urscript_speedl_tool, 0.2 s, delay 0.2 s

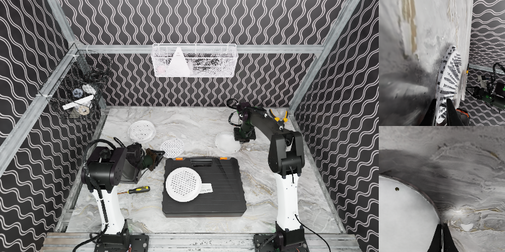R 273 844 590, 2 99 10, 100 -1 -4, 4. L -137 858 524, 63 41 66, 27 -91 31, 16. Camera 879, 0 77 64, 100 0 0

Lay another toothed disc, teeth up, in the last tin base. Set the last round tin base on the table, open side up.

speedl(in_tool([-0.011, -0.006, -0.006, 0.01, -0.01, 0.01]), a=5) # right
rq_move(255) # right
speedl(in_tool([0.000, 0.058, -0.021, -0.08, 0.02, -0.01]), a=5) # left
rq_move(255) # left
